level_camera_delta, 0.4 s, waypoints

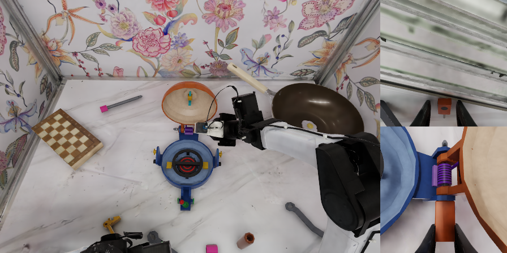R 80 637 437, -56 70 45, 4 -52 85, 24. L -128 682 53, -2 99 15, -95 3 -32, 33. Camera 696, 1 81 58, 100 -1 0

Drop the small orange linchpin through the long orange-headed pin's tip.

R500500500500500500476 L499498500500500501467
